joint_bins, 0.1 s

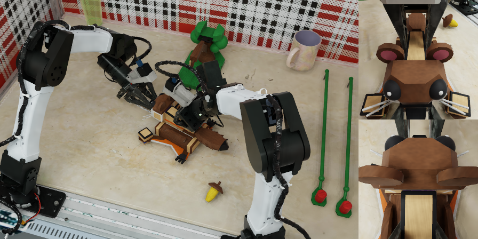R joints 33 98 60 -19 -24 -31, 308 -26 80, 20 60 -77, 95 -32 -1, 31. L joints -14 126 91 -63 61 99, 340 67 82, -28 -83 -48, -95 32 1, 30. Camera -397 -216 952, 62 17 -77, 27 -96 0

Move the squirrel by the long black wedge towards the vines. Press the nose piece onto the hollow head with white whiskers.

127 125 129 132 126 128 0 132 129 129 128 122 128 0
